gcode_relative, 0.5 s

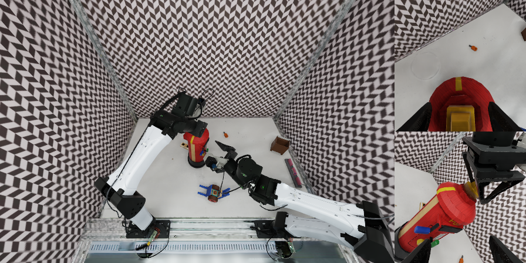R 268 0 288, 81 58 -12, 45 -48 75, 71. L 375 68 327, 59 -37 -72, -54 -84 -2, 69. Camera -44 66 797, 63 1 -78, 0 -100 -1

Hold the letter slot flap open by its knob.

T1 G91 G1 X0.0 Y0.0 Z0.0 A0.0 B0.0 C0.0 S72.0
T2 G91 G1 X0.8 Y-0.1 Z1.1 A0.1 B-0.2 C0.1 S76.7
